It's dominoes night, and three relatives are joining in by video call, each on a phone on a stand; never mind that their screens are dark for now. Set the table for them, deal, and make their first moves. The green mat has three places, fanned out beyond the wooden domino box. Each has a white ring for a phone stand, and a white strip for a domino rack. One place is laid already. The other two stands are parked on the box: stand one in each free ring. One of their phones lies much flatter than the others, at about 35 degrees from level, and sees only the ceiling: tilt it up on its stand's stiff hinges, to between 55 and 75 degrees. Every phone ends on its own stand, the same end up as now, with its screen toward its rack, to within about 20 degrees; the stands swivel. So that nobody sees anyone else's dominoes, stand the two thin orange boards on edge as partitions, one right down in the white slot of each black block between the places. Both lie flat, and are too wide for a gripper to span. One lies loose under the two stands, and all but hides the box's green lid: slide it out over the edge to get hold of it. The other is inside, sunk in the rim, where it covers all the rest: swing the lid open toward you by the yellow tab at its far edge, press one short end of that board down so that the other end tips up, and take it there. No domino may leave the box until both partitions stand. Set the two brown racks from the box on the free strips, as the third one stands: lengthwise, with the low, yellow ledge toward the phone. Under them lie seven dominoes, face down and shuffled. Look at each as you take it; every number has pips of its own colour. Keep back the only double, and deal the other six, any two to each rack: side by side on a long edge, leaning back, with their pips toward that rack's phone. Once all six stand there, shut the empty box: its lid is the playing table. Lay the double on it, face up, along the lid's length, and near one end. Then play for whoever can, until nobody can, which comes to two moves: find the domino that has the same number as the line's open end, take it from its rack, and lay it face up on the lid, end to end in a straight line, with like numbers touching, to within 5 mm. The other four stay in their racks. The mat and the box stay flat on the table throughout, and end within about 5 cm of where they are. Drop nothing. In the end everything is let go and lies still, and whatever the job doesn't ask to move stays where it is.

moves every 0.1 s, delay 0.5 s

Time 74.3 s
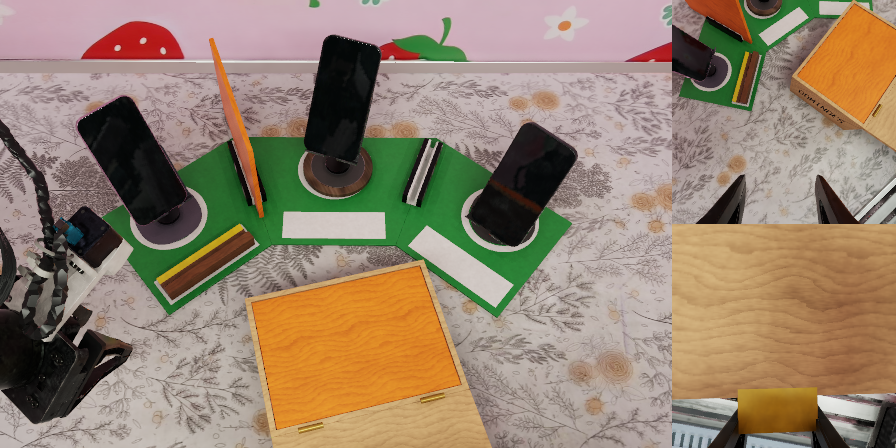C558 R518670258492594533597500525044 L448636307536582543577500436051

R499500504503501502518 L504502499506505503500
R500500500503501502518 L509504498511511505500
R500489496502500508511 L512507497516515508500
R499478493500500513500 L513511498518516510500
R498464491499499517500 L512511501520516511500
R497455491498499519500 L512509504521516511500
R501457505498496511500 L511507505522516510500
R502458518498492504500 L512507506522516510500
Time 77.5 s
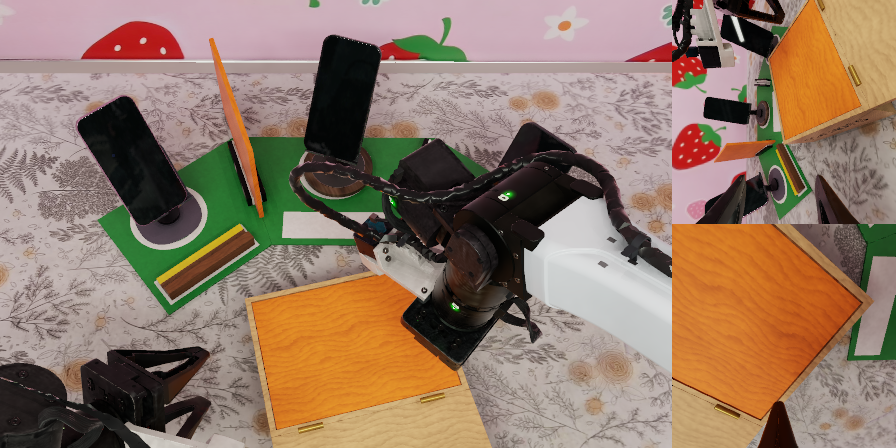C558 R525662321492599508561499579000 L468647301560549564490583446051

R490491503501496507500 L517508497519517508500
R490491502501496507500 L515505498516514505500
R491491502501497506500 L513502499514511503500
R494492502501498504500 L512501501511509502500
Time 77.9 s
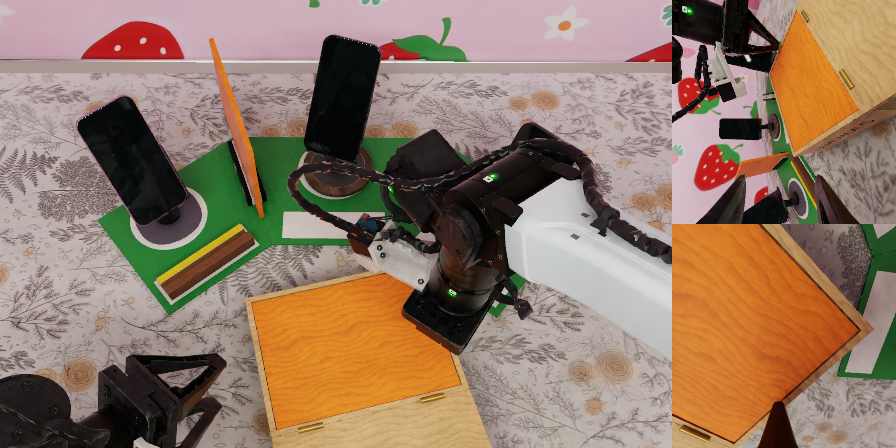C558 R525665324494600506555499584000 L471647301566543562478589461051

R496493501501499503500 L512504501510508502500
R498495501 L511506500509508502500
R500497500 L511506500508508502500
R501497500 L508504499507506501500
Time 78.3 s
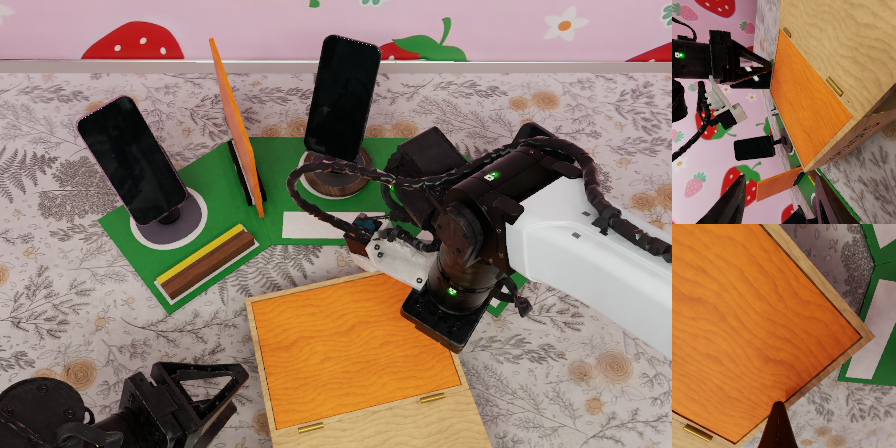C558 R523665324490599505552501585000 L475649301571539558467592479051

R501497500 L506502499505504500500
R501498500 L504501498504503500500
L502502498502502499500
L501504497
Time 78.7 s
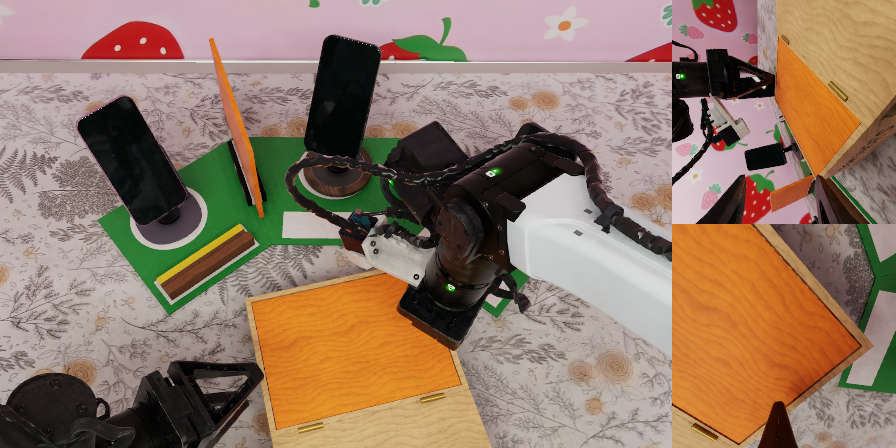C558 R523664324488599505551502586000 L478651302574538556463592486051

L501504497
L501505498
L501503499
hold
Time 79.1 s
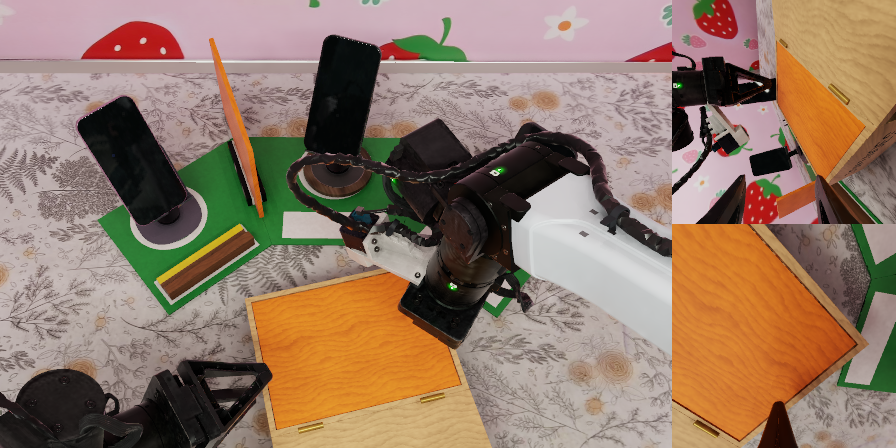C558 R523663324487599506551502586000 L479651302575537555462592490051

hold
hold
hold
R501508500
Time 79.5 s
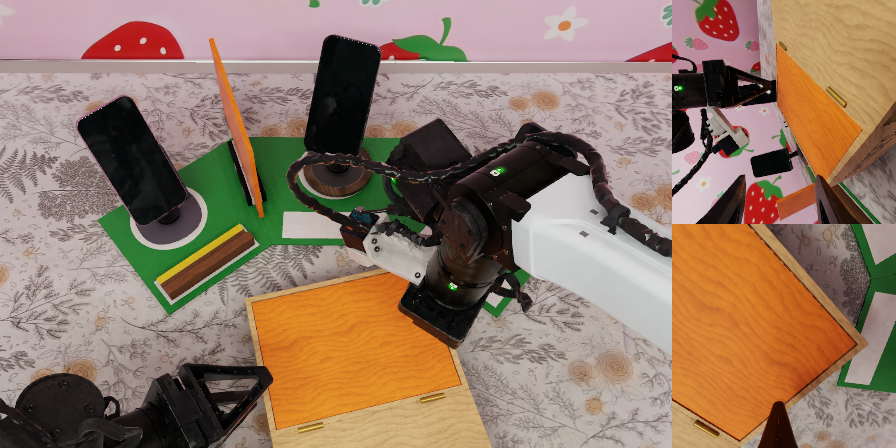C558 R523663324487599506551502586000 L479651302576536555463592491051

R502513501
R502515501
R502517500
R501517500
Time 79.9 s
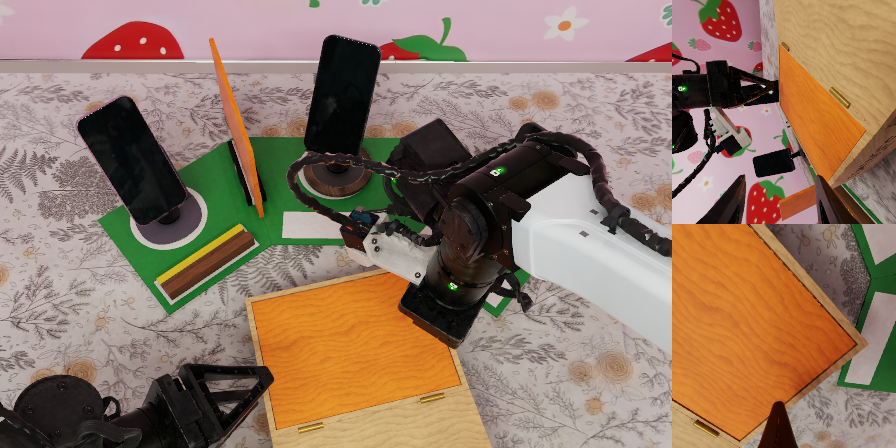C558 R522663325487599506551502586000 L480651302576535555463593492051

R501515499
R501516499
R501517499
R501516498
R502518497
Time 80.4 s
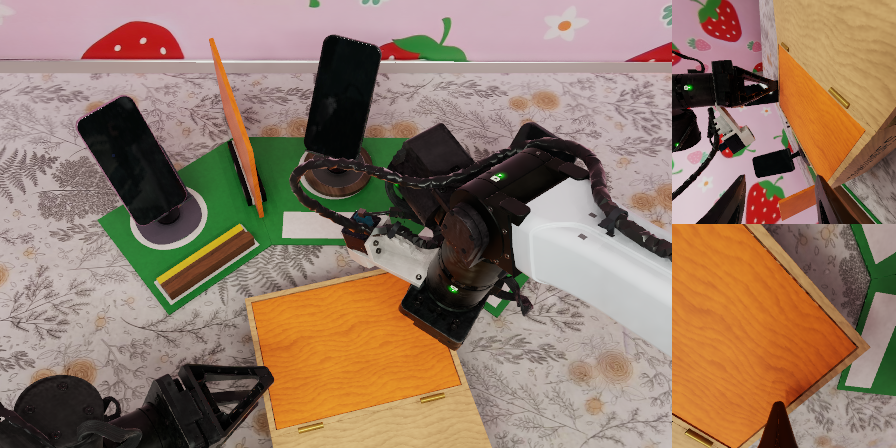C558 R523666325487599507552501586000 L480651302576535555463592492051

R502519498
R502519497497500498500
R502516498497500498500
R501515498497500498500
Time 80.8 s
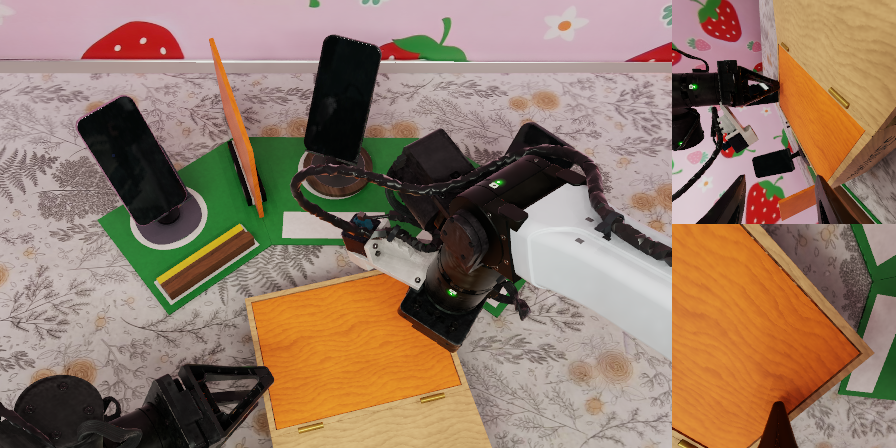C558 R523667325486599508552501586000 L480651302576535555463592492051

R501515498497500498500
R501515498497500498500
R501515498497500498500
R502514498498500498500
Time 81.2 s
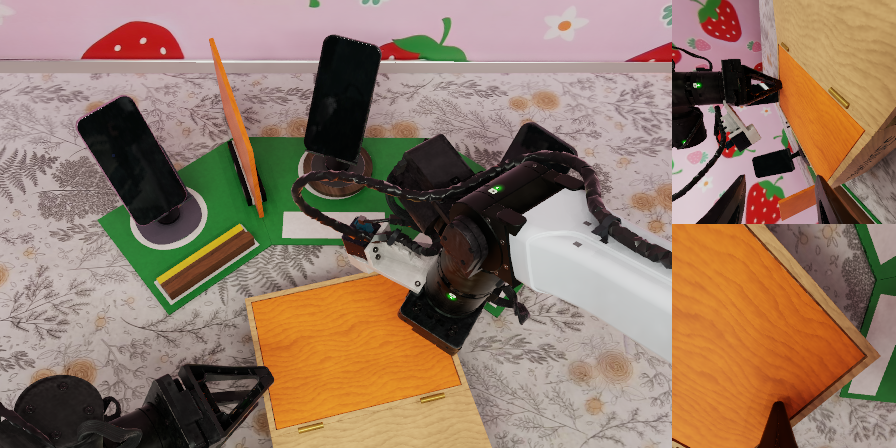C558 R523668325486599508552501586000 L480651302576535555463592492051

R501511497
R501507497
R502505497
R502505498
